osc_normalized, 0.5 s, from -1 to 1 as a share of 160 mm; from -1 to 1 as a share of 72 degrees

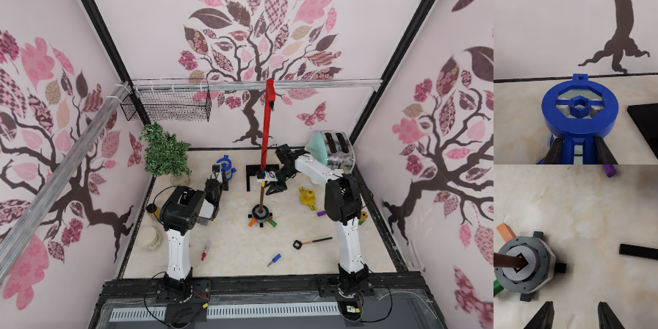R 385 -40 103, -12 58 -80, 99 14 -4, 38. L 495 181 96, 98 -13 -16, -13 -99 0, 24. Camera -127 63 894, 65 -1 -76, -3 -100 -1

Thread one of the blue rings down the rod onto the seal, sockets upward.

[0.107, -0.083, 0.621, 0.263, -0.356, 0.035, 0.09, -0.042, -0.180, 0.232, -0.263, 0.167, -0.140, 1.00]
